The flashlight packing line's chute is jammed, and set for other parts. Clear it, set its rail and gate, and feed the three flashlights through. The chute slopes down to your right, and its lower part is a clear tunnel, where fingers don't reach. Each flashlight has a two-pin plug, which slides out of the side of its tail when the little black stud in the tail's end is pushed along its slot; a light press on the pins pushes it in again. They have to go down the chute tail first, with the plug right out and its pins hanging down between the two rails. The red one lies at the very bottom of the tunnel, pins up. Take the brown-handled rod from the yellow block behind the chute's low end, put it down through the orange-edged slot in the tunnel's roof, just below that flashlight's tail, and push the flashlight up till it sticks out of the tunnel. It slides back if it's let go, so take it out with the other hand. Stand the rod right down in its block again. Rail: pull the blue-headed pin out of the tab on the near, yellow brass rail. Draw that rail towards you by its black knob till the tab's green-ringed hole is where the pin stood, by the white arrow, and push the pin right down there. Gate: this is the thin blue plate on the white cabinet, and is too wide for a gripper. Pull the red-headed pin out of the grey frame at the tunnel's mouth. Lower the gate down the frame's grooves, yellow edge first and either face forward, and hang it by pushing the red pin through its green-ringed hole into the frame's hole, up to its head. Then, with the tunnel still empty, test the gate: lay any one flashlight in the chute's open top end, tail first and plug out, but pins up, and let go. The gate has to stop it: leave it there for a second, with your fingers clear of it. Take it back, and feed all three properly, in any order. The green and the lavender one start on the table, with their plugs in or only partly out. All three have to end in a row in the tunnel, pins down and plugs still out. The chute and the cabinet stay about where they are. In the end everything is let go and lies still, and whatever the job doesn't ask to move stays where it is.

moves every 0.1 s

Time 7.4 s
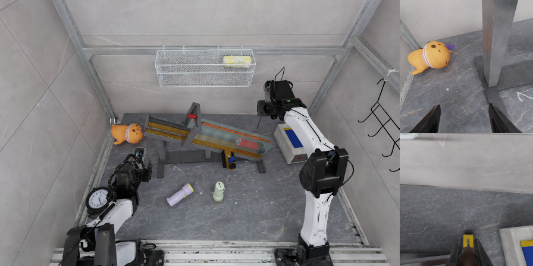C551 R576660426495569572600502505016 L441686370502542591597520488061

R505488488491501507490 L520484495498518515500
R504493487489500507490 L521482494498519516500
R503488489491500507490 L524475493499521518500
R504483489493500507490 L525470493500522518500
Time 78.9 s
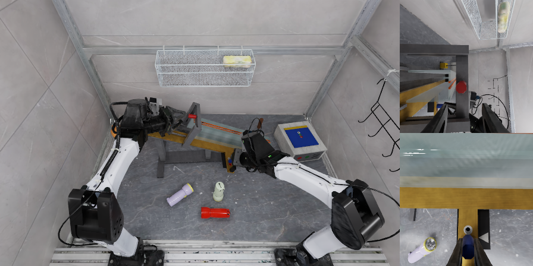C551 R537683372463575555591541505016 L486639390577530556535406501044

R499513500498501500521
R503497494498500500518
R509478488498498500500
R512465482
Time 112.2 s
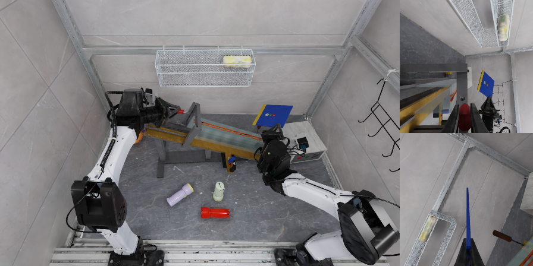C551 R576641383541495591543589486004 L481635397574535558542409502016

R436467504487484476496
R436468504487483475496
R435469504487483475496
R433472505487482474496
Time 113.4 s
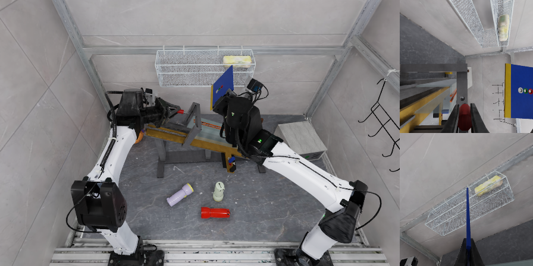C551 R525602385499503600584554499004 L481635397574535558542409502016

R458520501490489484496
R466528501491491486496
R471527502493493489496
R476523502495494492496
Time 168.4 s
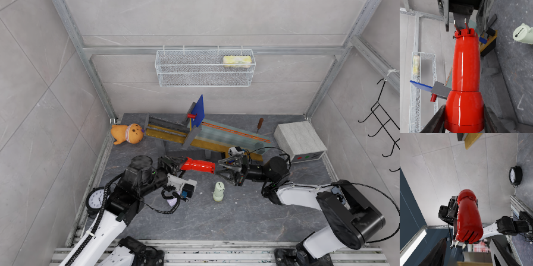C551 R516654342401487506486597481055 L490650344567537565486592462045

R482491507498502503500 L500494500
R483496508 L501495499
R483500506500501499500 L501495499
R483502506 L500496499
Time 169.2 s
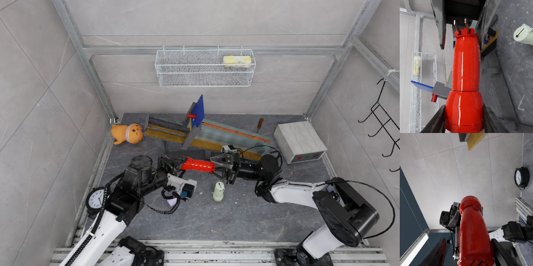C551 R509651344401486509484597480055 L490650344567536565486592463045

R491502504 L500496499
R493502503501500500460 L500496500
R493502502501499500460 L500496500
R494500502502499500463
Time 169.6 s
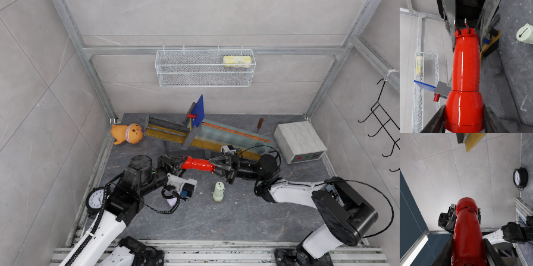C551 R509652344401487509485597479036 L490649344567535565487592464045

R494499502502499500464
R494499502502499500464
R494499502502499500464
R496500499
R497500497501498501490
R498500495
R498500495
R498500495
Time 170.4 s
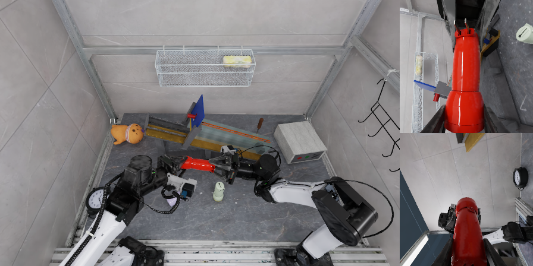C551 R509652344401487509485596478036 L490649344567535565487592463045

R499500496
R499500496
R499500496
R499500496
R499500496
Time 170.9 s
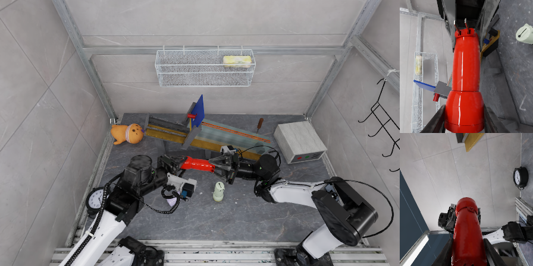C551 R509652344401486509485596478036 L490649344567536565487592463045

R499500496
R499500497
R499499497
R499499497
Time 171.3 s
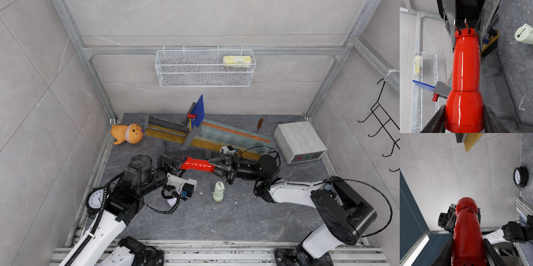C551 R509652344401486509485596478036 L490649344567536565487592463045

R499499497
R499499497
R500497495502498501490 L500498500501500499529
R500496494503498502490 L500498500501500499529
R500496494522501500490 L500499501495495503525
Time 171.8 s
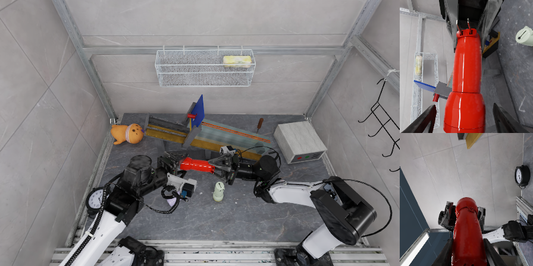C551 R508652343401485507484597481036 L490648344568535565488592462072

R500499497540505498490 L498501502490490508500
R501501500554509496490 L496505503485485512500
R501501501561511495490 L490513505481481516500
R500505502564512494490 L486519505480479517500
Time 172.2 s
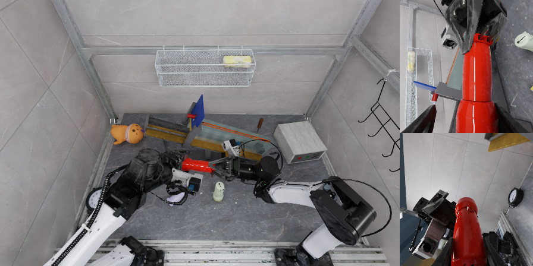C551 R509650342402483506485594531036 L493645344559547565487586450072

R500505502565513494490 L484520504480479518500
R500506502566513494490 L483520502481479519500
R500506502566513494490 L483519501481480519500
R500506502567513493490 L484519501486485516500
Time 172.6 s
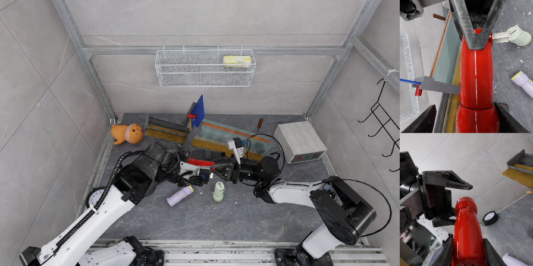C551 R509650342402482506495555583036 L493646345543565563486573433072

R500507502566513493490 L483517500492489512500
R500507503566513493490 L483515498496493510500
R500507503566514493490 L487512498498496509500
R500507503548510494490 L490509499499498508500
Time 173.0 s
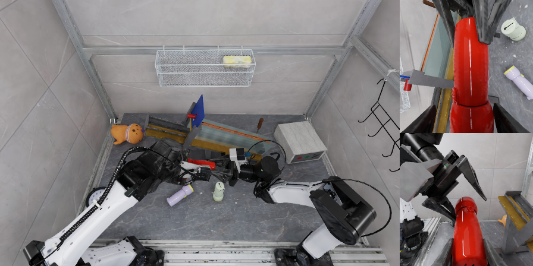C551 R509650342402482506508493599036 L491648345536570561488569428072

R500507503530507495490 L492508499500499507500
R500508504513504496490 L495509500500501506500
R499508505502503496490 L498511501501502506500
R499509506496502497490 L499512501501503506500
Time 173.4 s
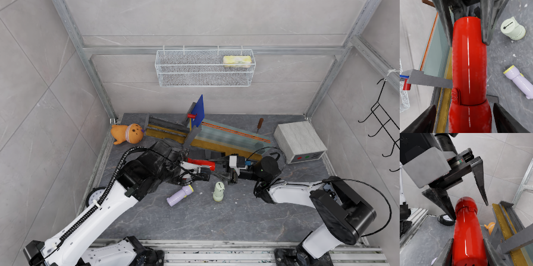C551 R509650342402482506511472595036 L491648345536570562488569429072

R500509506494502497490 L498512501501503506500
R500508506494501497490 L497513500500503507500
R500508506494501497490 L497513500500502507500
R500508506494501497490 L496512500500502507500
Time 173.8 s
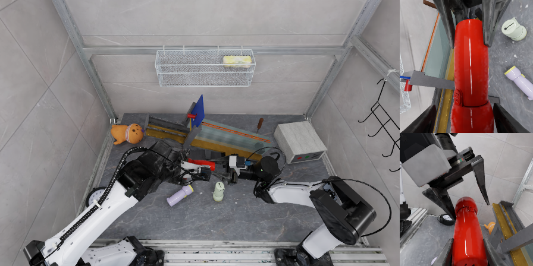C551 R509650342402482506511472595036 L491648345536570562488569429072

R500508506494501497490 L496513500500502507500
R500508506494501497490 L496513500500502507500
R500507505495501497490 L496513500500502507500
R500504504496501498490 L496513500500502507500
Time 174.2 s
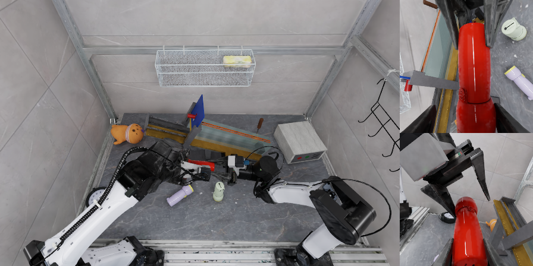C551 R508652342401485507511475596036 L491649345536570562487569429072

R500501502 L496513500500502507500
R500499502 L497510500500501506500
R500498502 L497506501500500504500
R501497502 L498503501
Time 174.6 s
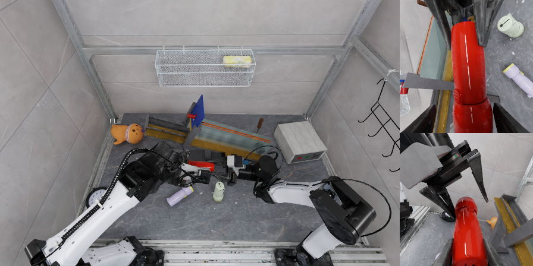C551 R508653342401486507510477597036 L491650344535571561483569429072

R501497502 L498503501
R501497502 L498503501
R500497501 L498504501
R500497501 L498503501
R500497502 L498503500
R501497502 L499504500
R501497502 L499504500
R501497502 L499504500
R500497502 L499504500
R500497501 L498505500500498499500
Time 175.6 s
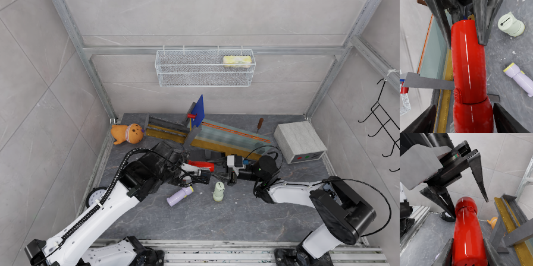C551 R508653342401486507510477597036 L490651345534571561483569429072

R500497501 L498507499500495496500
R501497502 L498504499500496496500
R501497502 L499497500501496495500
R501497502 L500491501502497495500
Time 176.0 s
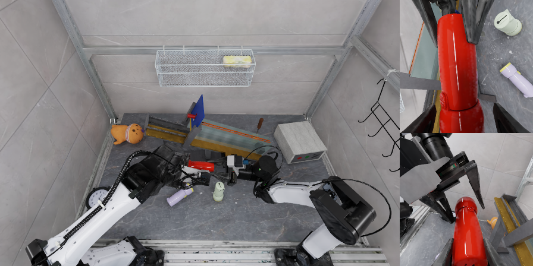C551 R508653342401486507510477597036 L490654344533572561485568428072

R500497501 L500492501502498496500
R500497501 L499493501502498497500
R501497502 L499494500502498497500
R501497502 L499494500501498497500
R501497502 L499495500501499497500
R500497502 L499495500
R500497502 L500495500
R500497501 L500495500
R501497502 L499495500
R501497502 L499495500
R501497502 L499495500
R500497501 L499495500
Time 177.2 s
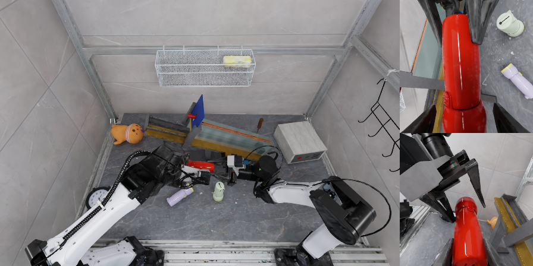C551 R508653342401486507510477597036 L490654344533571561486568428072

R501495502500501502490 L499495500501499498460
R501493503500502502490 L499495500501499498460
R501494503501502502515 L500495500501499498460
R501494503501502502515 L500495500501499498460
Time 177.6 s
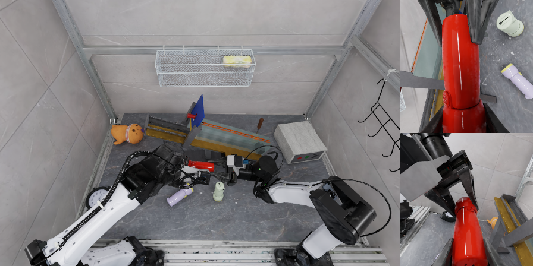C551 R508653342401486508511477597042 L490654344533571562486568428044

R501494503501502502514 L499495500501499498460
R501495502 L499495500501499498460
R501495502 L500495500
R501495502 L500495500
R509497500 L500495500
R516497498502500501500 L500495500
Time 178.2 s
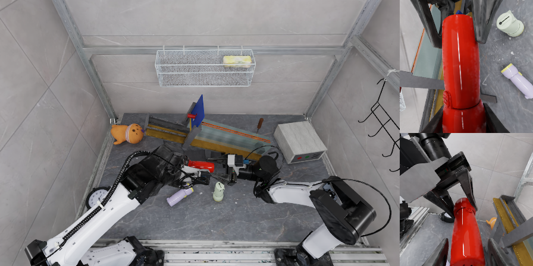C551 R509652343402485509512477597049 L490654344533571562486568428044

R521498497502499501500 L500495500
R521497493502497501500 L500495500
R517494490503496501500 L500496500
R514494489503496501500 L500496500
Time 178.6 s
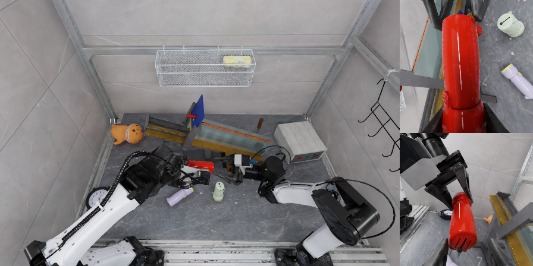C551 R514653344402485509512477597049 L490653344534571562487569428044

R513495489503496501500 L500497501
R512496490503497501500 L500498501
R509497492502498501500 L501498501
R506496493 L501498501
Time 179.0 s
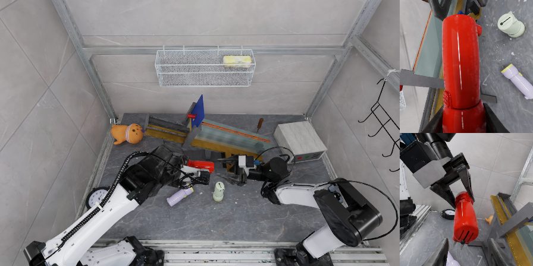C551 R517653342401485507511476597049 L490653344534571562487569428044

R504497496501499500500 L500498501
R503499499499501500500 L500498501
R503499500 L500498501
R503499499 L501498501
R503499499 L500498501
R503499499 L500498501
R503499499 L500498501
R503499499 L501498501
R502500500 L501498501
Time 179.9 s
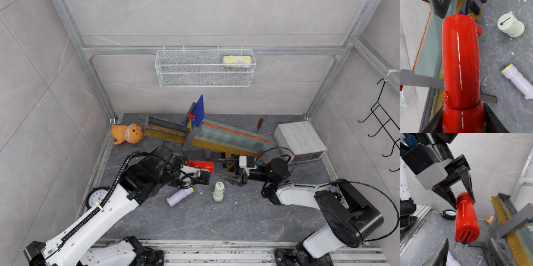C551 R517653342402484507511476597049 L490653344534571562487569428044

L501498501
L500498501
L500498501
R501501501 L500498501
L501498501
L501498501
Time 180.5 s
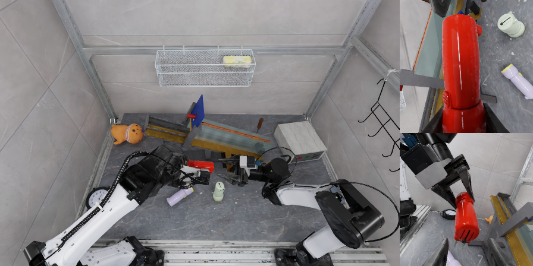C551 R518653342402485508511477597049 L490653344534571562487569428044

L501498501
L501498501
R500500500486498501500 L494486508501499503490
R500500500472495502500 L488475515502498506490
R500500500466494502500 L486469518502499508490
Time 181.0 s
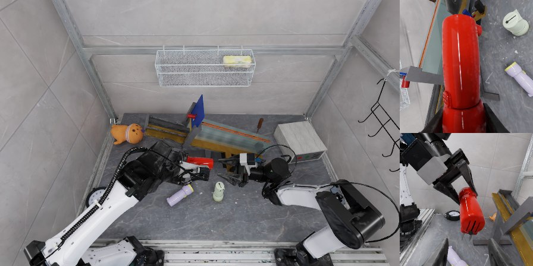C551 R518653342401485508510491599049 L489647347532570564488570430044

R500500500459493503500 L483469519501499511490
R500500500454492504500 L480474517499499514490
R500500500459493503500 L482482513498500514490
R500500500455492504500 L480482513498500514490
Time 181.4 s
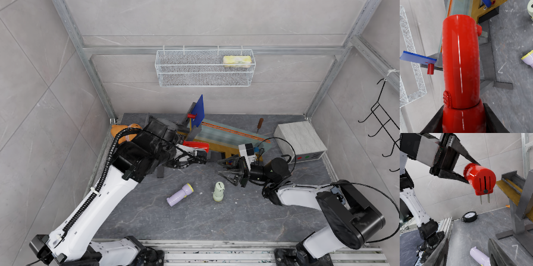C551 R518653342401485508503532595049 L485636354526570567485571431044

R500500500449491504500 L478481513497500515490
R500499500459493504500 L483486510498500513490
R499499500456492504500 L483485511498500513490
R499499499451491504500 L481486511497500514490
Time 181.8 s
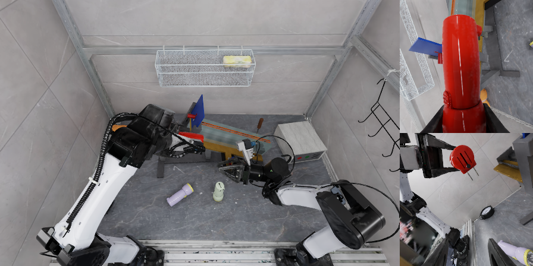C551 R518653342401486508496570571049 L480628358519571568479571432044

R499499499443490505500 L477483522497499516490
R499499499439489505500 L474485528498498517490
R504501506453497504500 L477507529496499516490
R508504512469504502500 L481525530495500515490
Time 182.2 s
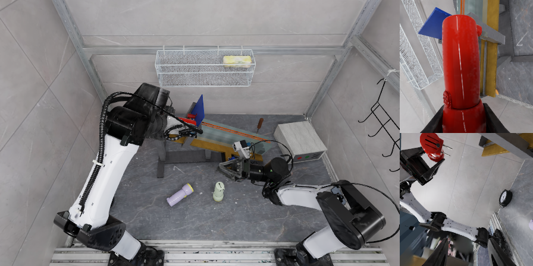C551 R518654343401487510490596526049 L474621368508571570474569433044

R512505517482510499500 L485536530495501513490
R508504513490508499500 L492528525497502509490
R508505514493510498500 L495526529499501507490
R509507516493511498500 L496526533500501505490
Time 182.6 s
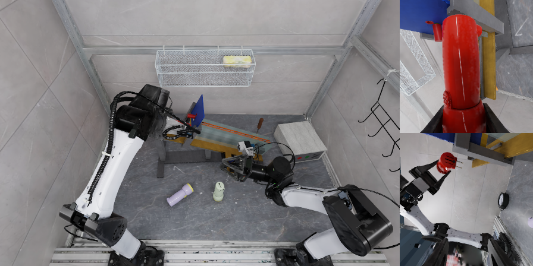C551 R521655347403490521493599513049 L470630374502574567469565430044

R511507517493512498500 L495528535499500505490
R513507519493514498500 L494528538497500504490
R513507519492513498500 L496523537496500502490
R512507518493513497500 L496518533496500501490
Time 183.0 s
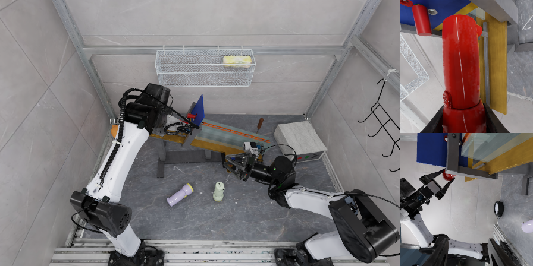C551 R526658353406495535496600505049 L467638385498576565469561427044

R508504513495509498500 L499508522
R503502507498505499500 L500505516
R501500503 L499505513499502500490
L498508515
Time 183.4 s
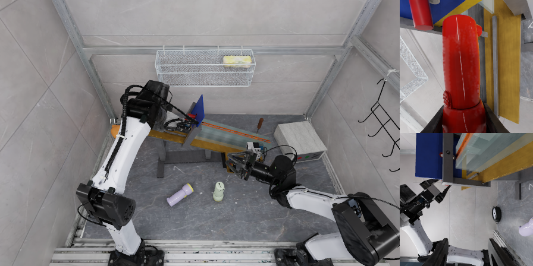C551 R527659355409498541498600500049 L466639389498576564470561427044

R499498500 L498510515
R499498499 L499512513497502501490
R499498499 L500511511498502501490
R499497499 L499510511
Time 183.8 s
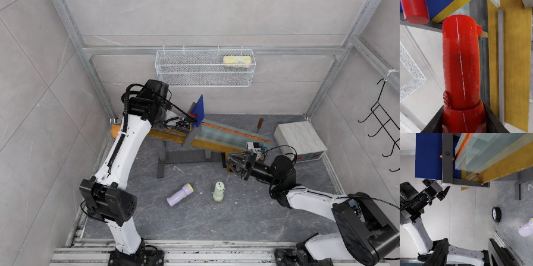C551 R527659355409498542498600500049 L465641392497577564470560426044

R499497499 L499509509
R499497499503499500500 L500509507
R498497499503499500500 L501510505498502500490
R499497499503499500500 L502511505497502500490
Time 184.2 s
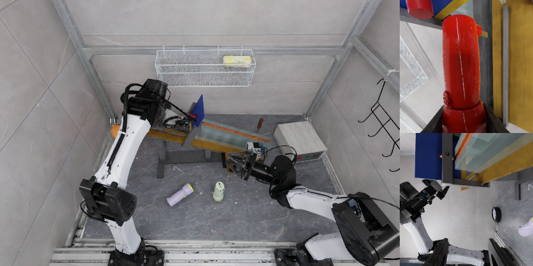C551 R527659355409498542498600500049 L465640393498576565470561427044

R499497499503499500500 L502511504497502500490
R498496498503498501500 L501511504497502501490
R497494497503497502500 L501511504497502501490
R497494497503497502500 L501511504497502501490
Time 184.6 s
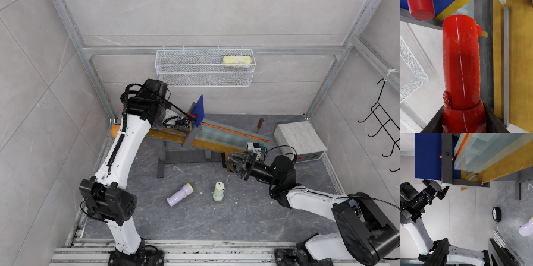C551 R527659355409498542497600499049 L465640393498576565470562427044

R497494497504497501500 L501512504497502501490
R497494497504498501500 L501512504497502501490
R497494497504498501500 L501512503497501501490
R497494497504498501500 L501512503496501501490
